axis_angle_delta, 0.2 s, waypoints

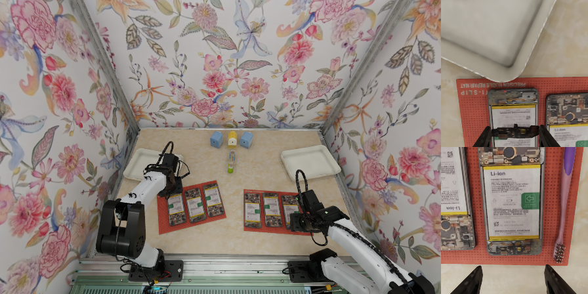R 163 -265 59, 24 -1 -97, -4 -100 0, 57. L 308 280 68, 24 6 -97, 24 -97 0, 46. Camera -113 67 913, 63 -1 -78, 0 -100 1

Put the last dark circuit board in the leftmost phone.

right position: 0.0 0.0 0.0; rotation: -0.44 0.22 -0.87 0.2; gripper: 5.6
left position: 1.0 0.5 -2.0; rotation: 0.10 0.78 -0.62 0.1; gripper: 4.0
